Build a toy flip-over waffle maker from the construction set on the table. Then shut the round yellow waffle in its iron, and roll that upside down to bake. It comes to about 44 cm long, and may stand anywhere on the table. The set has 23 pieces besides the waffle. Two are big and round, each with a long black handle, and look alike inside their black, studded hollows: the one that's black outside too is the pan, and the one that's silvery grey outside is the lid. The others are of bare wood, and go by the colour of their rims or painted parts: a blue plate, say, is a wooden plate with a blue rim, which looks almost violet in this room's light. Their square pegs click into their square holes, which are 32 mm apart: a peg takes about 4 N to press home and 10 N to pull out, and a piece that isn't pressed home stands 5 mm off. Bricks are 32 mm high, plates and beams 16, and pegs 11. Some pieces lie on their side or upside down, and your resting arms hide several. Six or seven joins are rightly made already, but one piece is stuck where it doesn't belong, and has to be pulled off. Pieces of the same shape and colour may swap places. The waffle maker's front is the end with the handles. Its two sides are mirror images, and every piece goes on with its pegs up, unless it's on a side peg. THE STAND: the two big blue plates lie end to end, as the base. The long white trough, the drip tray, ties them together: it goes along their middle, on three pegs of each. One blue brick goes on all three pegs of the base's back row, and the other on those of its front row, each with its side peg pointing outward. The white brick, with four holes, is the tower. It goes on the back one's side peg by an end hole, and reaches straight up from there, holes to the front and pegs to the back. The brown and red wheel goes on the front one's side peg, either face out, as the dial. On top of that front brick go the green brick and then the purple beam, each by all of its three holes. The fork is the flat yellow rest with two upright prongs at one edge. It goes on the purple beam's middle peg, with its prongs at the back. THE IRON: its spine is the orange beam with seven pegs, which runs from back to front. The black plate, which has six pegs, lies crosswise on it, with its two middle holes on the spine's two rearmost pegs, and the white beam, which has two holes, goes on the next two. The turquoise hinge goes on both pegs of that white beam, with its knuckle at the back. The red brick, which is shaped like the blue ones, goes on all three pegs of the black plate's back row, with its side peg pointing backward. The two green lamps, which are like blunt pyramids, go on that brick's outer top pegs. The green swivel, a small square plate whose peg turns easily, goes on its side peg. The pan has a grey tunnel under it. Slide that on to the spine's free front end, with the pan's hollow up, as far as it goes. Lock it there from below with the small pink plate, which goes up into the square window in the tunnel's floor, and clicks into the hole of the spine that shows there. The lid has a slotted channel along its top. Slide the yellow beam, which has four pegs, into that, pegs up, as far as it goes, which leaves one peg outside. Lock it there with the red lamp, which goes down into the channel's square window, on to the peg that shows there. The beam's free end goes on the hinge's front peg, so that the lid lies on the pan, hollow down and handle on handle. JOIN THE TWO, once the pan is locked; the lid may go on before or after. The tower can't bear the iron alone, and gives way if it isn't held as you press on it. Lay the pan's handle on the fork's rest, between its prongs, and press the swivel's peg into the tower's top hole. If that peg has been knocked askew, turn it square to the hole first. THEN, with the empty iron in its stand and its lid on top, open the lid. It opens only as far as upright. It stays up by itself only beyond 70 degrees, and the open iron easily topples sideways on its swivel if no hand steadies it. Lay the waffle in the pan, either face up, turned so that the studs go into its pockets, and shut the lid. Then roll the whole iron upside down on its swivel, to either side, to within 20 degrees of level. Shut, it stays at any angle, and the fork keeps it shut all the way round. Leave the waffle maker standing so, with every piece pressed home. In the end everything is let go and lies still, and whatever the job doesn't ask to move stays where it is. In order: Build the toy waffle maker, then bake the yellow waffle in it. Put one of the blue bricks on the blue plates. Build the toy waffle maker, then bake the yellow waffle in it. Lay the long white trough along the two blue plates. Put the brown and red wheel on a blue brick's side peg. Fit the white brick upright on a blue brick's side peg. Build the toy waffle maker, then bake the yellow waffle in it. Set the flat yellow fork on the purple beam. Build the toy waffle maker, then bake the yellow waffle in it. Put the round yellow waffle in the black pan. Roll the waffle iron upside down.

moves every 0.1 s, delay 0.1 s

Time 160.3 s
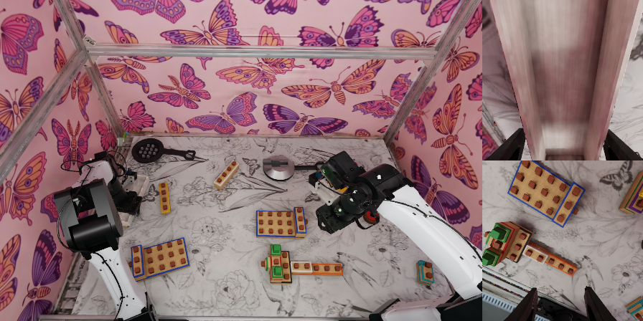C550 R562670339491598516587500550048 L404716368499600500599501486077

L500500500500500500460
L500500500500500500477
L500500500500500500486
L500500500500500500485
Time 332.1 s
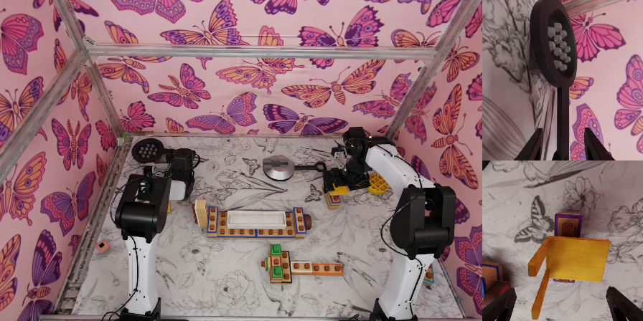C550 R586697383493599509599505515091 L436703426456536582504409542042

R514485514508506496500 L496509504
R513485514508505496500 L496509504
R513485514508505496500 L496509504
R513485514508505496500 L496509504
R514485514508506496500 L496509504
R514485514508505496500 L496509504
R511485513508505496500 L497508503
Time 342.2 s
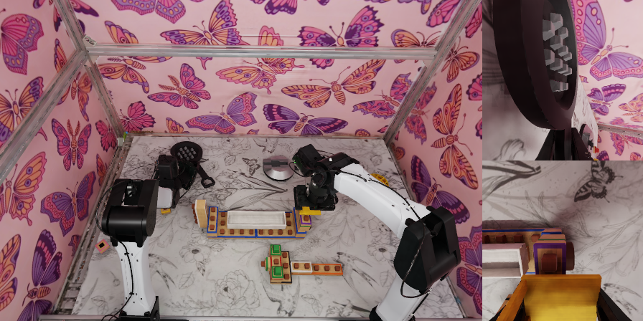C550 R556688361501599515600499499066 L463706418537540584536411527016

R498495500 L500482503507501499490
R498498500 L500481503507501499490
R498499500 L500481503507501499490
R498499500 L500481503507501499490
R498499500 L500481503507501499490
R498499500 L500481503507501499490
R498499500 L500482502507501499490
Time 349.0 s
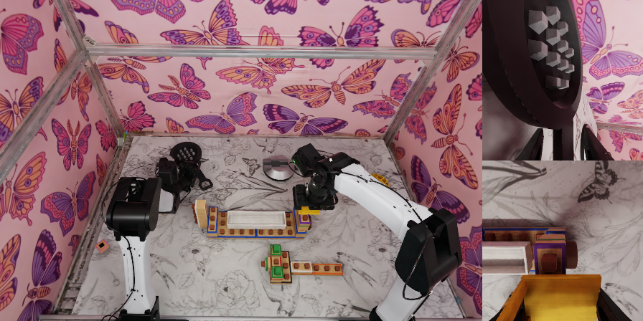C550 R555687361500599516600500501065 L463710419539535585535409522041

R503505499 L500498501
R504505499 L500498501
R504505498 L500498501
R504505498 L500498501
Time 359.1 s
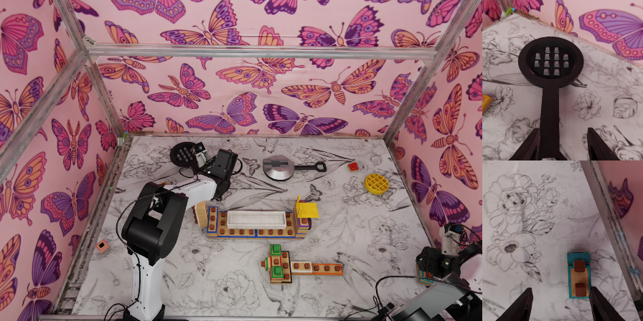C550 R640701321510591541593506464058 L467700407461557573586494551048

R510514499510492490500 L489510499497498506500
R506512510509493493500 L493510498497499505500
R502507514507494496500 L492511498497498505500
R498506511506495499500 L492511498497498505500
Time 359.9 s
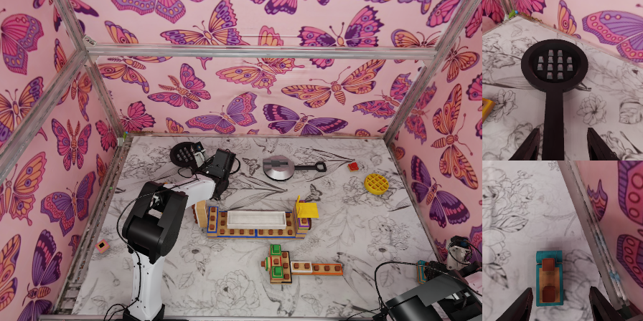C550 R646706318519586547594497467058 L466700408460556573585495552048

R491505505504497503500 L492512497496498505500
R491505504504498503500 L493511497496499504500
R491505504504498503500 L495508498497499503500
R491505504503498503500 L496503498
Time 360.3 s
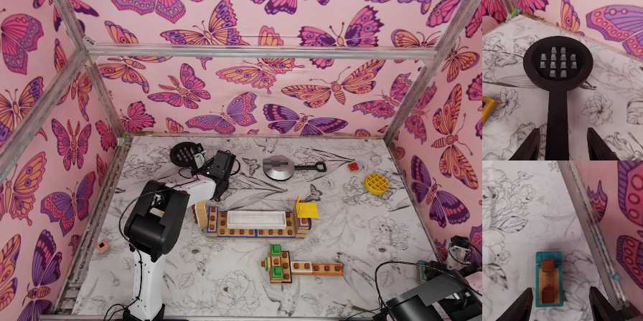C550 R646706318519586548594497467058 L465702408457556571585498553048

R491504504503498503500 L498502499
R491504504503498503500 L498502499
R492504504503498503500 L499502499
R492504504503498503500 L499502499
R492504504503498503500 L499502499
R492504504503498503500 L499502499
R492504504503498503500 L499502499
R492504503503498503500 L499502499
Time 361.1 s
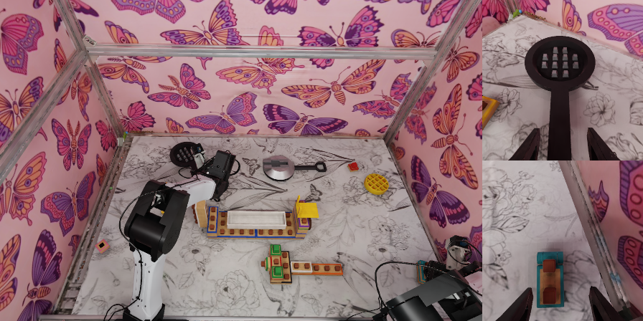C550 R646706318519586548595497468058 L464702408457556571585499553048

R494503502503498502500 L499502499
R497501502
hold
hold
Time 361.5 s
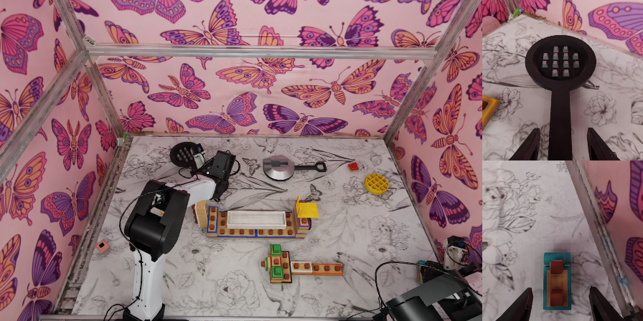C550 R644707319516585550595500469058 L464703408456556570585500553048

hold
hold
hold
hold
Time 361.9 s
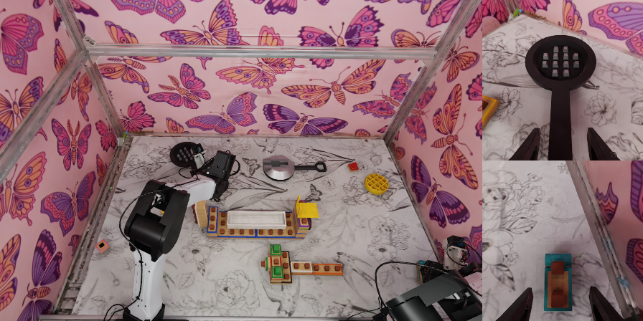C550 R644707319516585551595500470058 L464703408456556570585500553048

hold
hold
R500509506 L493506506
R500517513 L487512513499501502500
R502521516 L485515518
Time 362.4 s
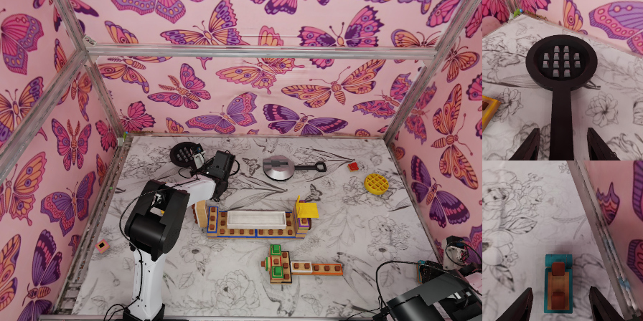C550 R644709320515584551596501470058 L463704408455556569585501553048

R507519516 L489512521
R512513513500503496500 L497505521503503498500
R513510510500504495500 L502501519504503497500
R511507507500503496500 L504499516504503496500
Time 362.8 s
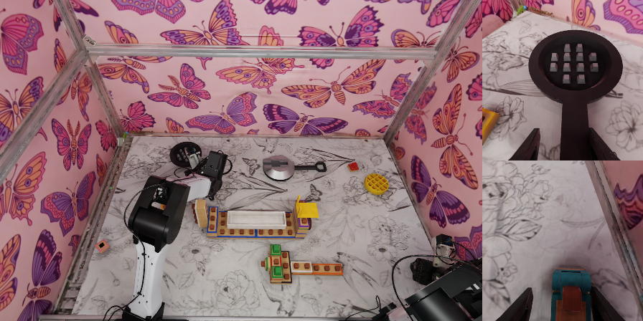C550 R643715325512585552596503472058 L456710412452557567584505555048

R510505505499503497500 L505499513503503497500
R509502503499503497500 L505499510503503497500
R506501502499503497500 L506498508503502497500
R505500500498502498500 L506497506502502497500
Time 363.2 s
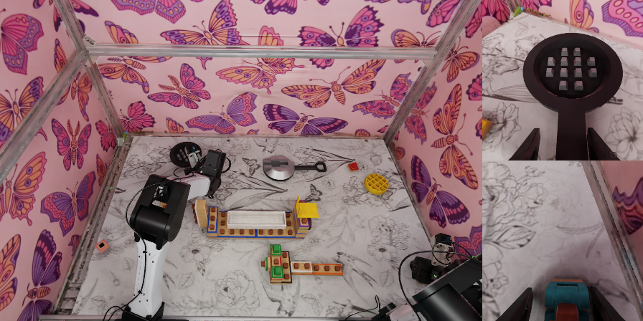C550 R644717326514584552596502472058 L456710414453556568584505554048

R504500499498502498500 L506497506502502497500
R504500499498502499500 L506497505502502497500
R504500499498502499500 L506498505502502497500
R504500499498502499500 L506498505502502497500
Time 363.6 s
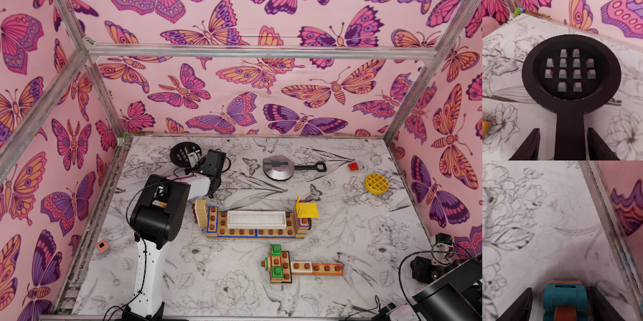C550 R645717327515584553596501471058 L456710415453556568584504554048

R504500499498502499500 L506498504502502497500
R504500499498502499500 L506498505502502497500
R503500499 L506498505502502497500
R503499500 L506498504502502497500
R503498501 L506498504502502497500
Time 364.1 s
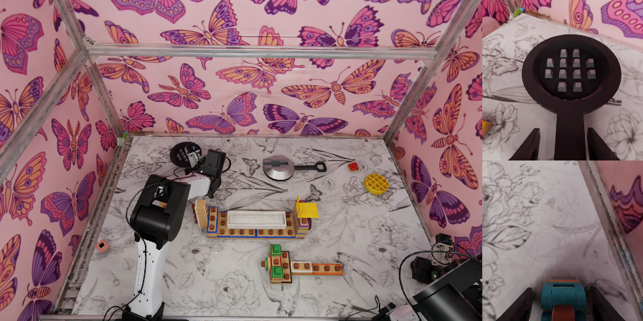C550 R645718326515584551595501470058 L456710415453556568584504554048

R502498501 L506498505502502497500
R502498501 L506498505502502497500
R502498501 L506498505502502497500
R502498501 L506498505502502497500
R502498501 L506498505502502497500
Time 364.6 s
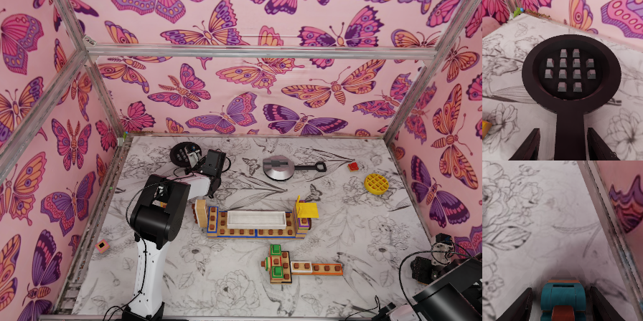C550 R645718326515585551595501470058 L456710415453556568584504554048

R502498500 L505498504502502497500
R502498500 L504498503
R502498500 L503499502
R502498500
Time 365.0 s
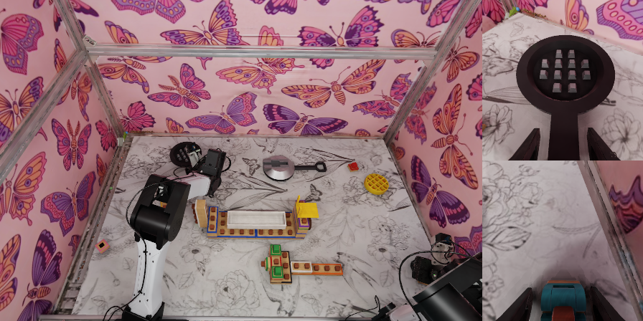C550 R645718326516585551595501470058 L457710416455556570585502553048

R502498500
R502498500
hold
hold
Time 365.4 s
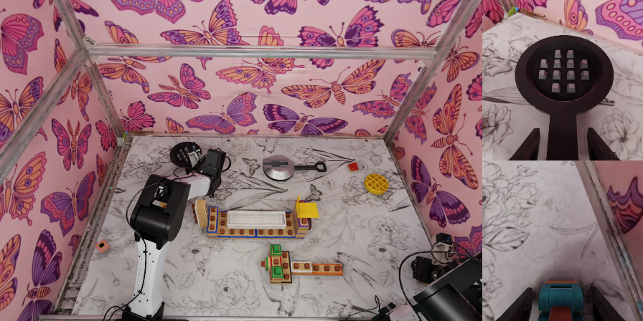C550 R645717326516585551595500469058 L458710416456556570585501553048

hold
R499500500500500500460 L500499500500500500461
R500500500500500500460 L500499500500500500461
R500500500500500500478 L500499500500500500478
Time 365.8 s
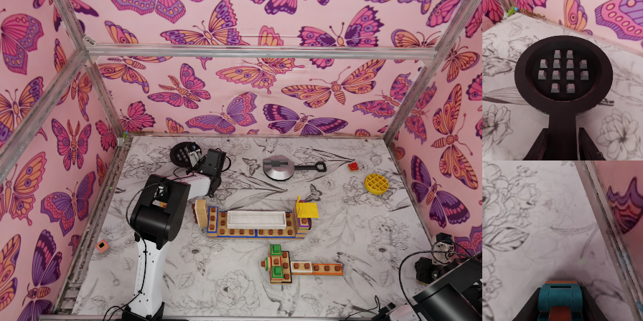C550 R646717326516585551595500469035 L458710416456556570585501553028

R500499500500500500486 L500499500500500500484
R500499501501500500486 L500499500500500500484
R500499501501500500486 L500499500500500500484
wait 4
R497492501
R494484501
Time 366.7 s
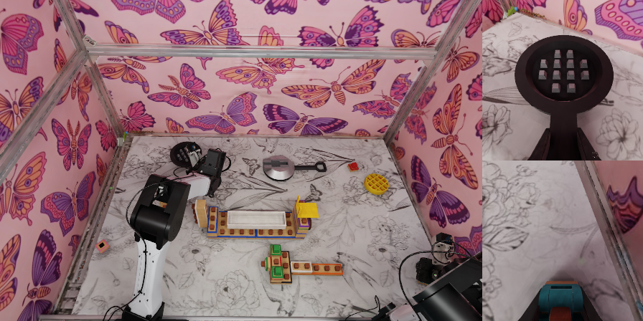C550 R645717326516585550595500469031 L458710416456556570585501553025

R482474508500494500490
R472468516500488500490
R451475528499477502490
R437485533497469503490
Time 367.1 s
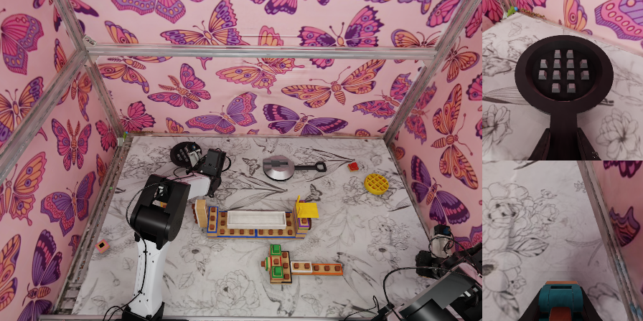C550 R641708331515583554597497478031 L458710416456556570585501552025

R424494532496463504490
R421495529496460503490
R420493521498460502490
R418491516499459502490
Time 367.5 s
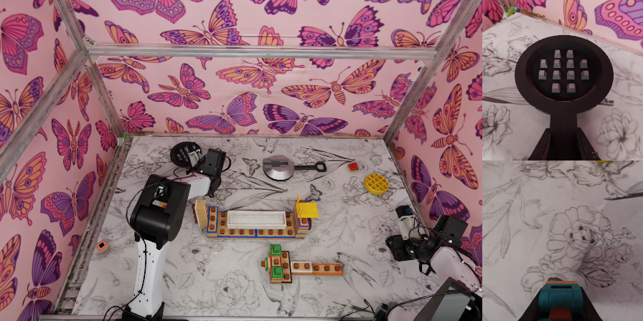C550 R618705343492585553598499518031 L458710416456556570585501552025

R417493506499459502490
R416492500499458502490
R417493490499458501490
R417493483498458501490
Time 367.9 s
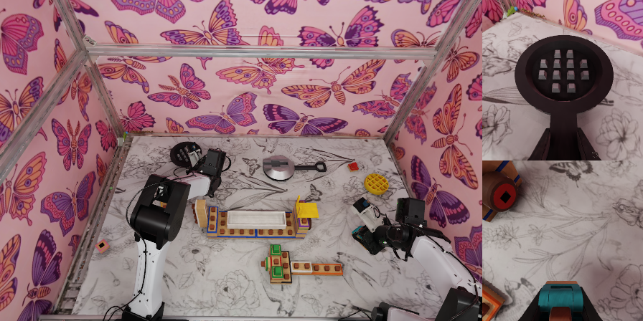C550 R591702347469585543580499560031 L458710416456556570585501552025

R420493472498458501490
R423493466498458502490
R429494457498458502490
R432495450497458502490
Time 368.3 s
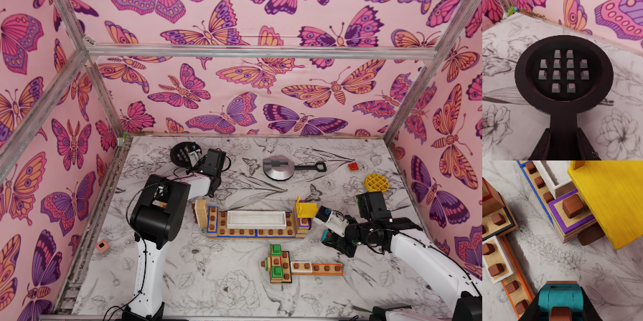C550 R565699340453585524544498590031 L458710416456556570585501552025

R446500452497464501490
R458504457498470501490
R478512473498482501490
R490517485498491501490
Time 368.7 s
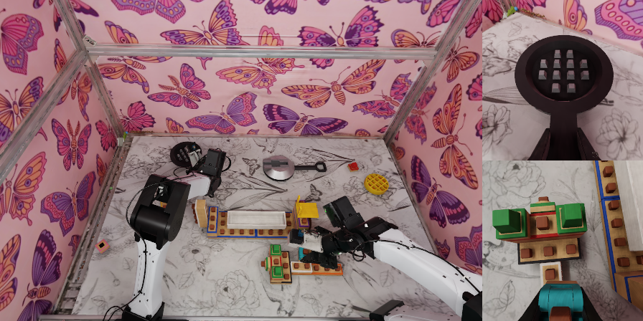C550 R547699327447585504507499600031 L458710416456556570585501552025

R497516493498496501490
R499513495498498501490
R498507496
R499505496
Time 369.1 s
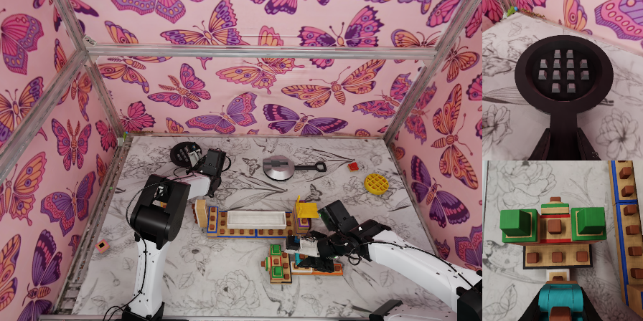C550 R545702325447585502503499600031 L458710416456556570585501552025

R500506494498498501490
R500506493497498501490
R500506493497498501490
R500506493497498500490
R500506493497498500490
R500506493497498500490
R501506493497498500490
R500506493497498500490
R500506493497498500490
R500506493497498500490
R501506493497498500490
R500506493497498500490
R500506494
